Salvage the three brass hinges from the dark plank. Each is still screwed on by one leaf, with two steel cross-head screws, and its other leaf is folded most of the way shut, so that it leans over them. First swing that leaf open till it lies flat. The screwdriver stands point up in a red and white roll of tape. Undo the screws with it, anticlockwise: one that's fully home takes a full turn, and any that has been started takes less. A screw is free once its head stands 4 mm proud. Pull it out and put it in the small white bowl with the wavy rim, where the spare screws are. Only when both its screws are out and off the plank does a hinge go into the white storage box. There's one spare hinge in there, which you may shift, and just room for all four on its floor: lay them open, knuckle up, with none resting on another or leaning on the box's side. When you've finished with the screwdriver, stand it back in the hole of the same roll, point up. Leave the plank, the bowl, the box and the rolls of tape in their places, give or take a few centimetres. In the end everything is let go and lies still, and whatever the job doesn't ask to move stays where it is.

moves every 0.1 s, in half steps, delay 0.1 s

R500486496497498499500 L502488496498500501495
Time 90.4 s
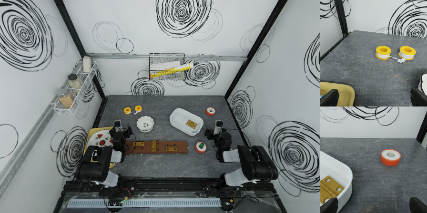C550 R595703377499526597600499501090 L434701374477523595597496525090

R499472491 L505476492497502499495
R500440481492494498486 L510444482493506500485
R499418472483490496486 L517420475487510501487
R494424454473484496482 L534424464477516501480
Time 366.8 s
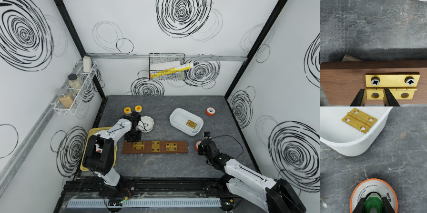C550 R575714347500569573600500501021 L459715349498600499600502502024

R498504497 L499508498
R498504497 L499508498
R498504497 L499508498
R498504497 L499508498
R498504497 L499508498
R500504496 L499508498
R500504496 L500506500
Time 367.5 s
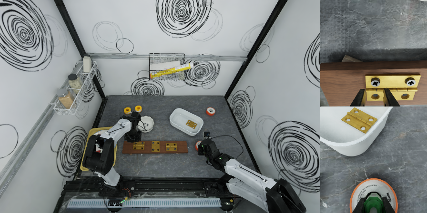C550 R575714347500569573600500501021 L459716348498600499600502502024

R500504496
R501504497
R501504497
R501504497
R501504497
R502504496
R501504497 L500502500
R501504497 L500506500
R501504497 L500512500
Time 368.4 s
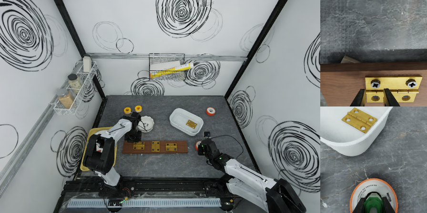C550 R575714347500569573600500501021 L459717349498600498600502501024

R501504497 L500516500
R501504497 L500518500
R501504497 L500518500
R501504497 L501516502500500500495
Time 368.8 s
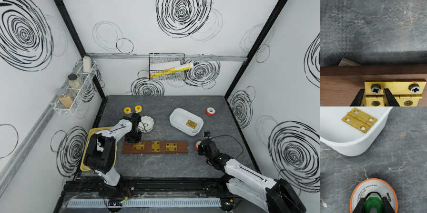C550 R575714347500569573600500501021 L459719348498600498600502501024

R501504497 L501512502502500499495
R501504497 L499506503502500499495
R501504497 L500506500499500498495
R501504497 L502506499499500498495
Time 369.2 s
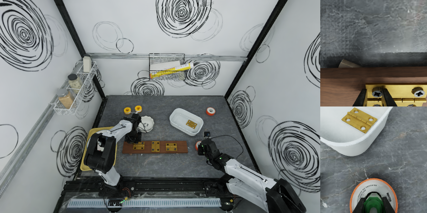C550 R575714347500569573600500501021 L459720348497600498600503501019

R501504497 L503506498499500498495
R501504497 L502506499500500500495
R501504497 L502506499500500500495
R500504496 L499506498498500501495
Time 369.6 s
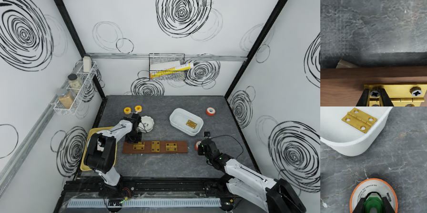C550 R575714347500569573600500501021 L460720348499600498600501501013

R500504496 L496506498498500501495
R501504497 L496506498498500501495
R501504497 L497506499498500501495
R501504497 L497502499498482501509
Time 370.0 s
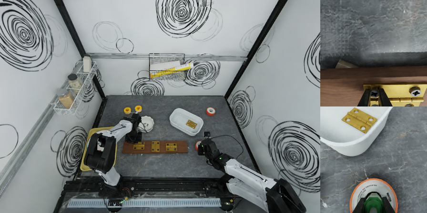C550 R575714347500569573600500501021 L460720348499600498600501501011

R501504497 L497496499498466501500
R501504497 L497494499501452502500
R501504497 L498492501501442502500
R501504497 L498488501501438502500
